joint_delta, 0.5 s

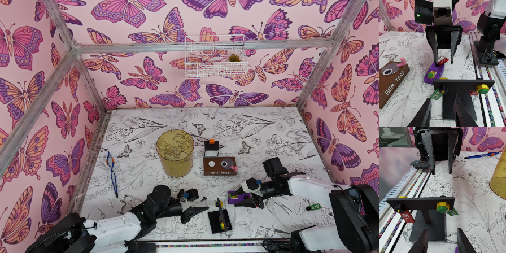R joints 14 82 29 -24 -71 -74, 161 -98 111, -16 94 -31, 99 16 -2, 35. L joints -48 66 8 39 30 11, 141 22 133, 18 -95 -27, -98 -18 -2, 29. Camera -117 66 887, 64 0 -77, -2 -100 -2

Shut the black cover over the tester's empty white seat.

R494498506468478483501 L507500484483507507501
